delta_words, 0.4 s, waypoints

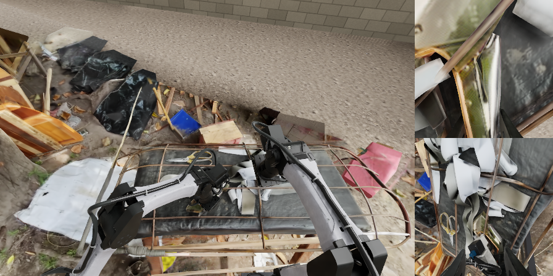R 190 623 388, -7 94 33, 17 34 -92, 39. L 12 804 365, 12 98 14, 73 1 -69, 34. Camera 830, 1 74 67, 100 -2 0

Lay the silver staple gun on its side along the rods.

R right 0 tipaway 0 open 1 L left 4 down 3 near 22 tipnear 3 tipright 1 close 34
